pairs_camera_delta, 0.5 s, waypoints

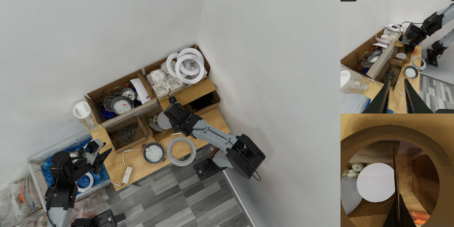R 42 21 1271, -11 -15 98, 90 -43 4, 2. L -237 128 1023, 62 -50 60, 73 64 -22, 31. Camera 1278, -1 -29 -96

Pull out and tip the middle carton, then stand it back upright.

R: position x=+1 y=-3 z=-12 rotation rx=-1.9 ry=-1.5 rz=+1.5 grip=-2 | L: position x=+0 y=+0 z=+0 rotation rx=+0.0 ry=-0.7 rz=-0.3 grip=-1
